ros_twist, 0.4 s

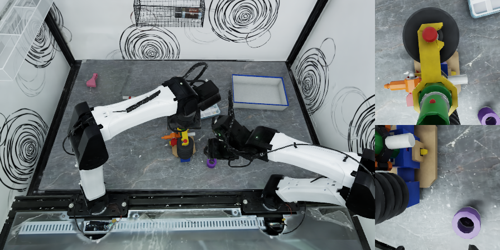R 158 -98 119, 32 39 -86, 10 -92 -38, 53. L 231 5 191, 33 2 -94, 1 -100 -2, 57. Camera -196 20 860, 53 -4 -85, -3 -100 3

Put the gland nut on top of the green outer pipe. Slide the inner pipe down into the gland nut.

right_twist: {linear: {x: -0.020, y: -0.010, z: -0.063}, angular: {x: -0.54, y: 0.15, z: 0.29}}
right_gripper: {position: 0.056}
left_twist: {linear: {x: 0.087, y: 0.042, z: 0.084}, angular: {x: 0.21, y: 0.06, z: -0.59}}
left_gripper: {position: 0.053}
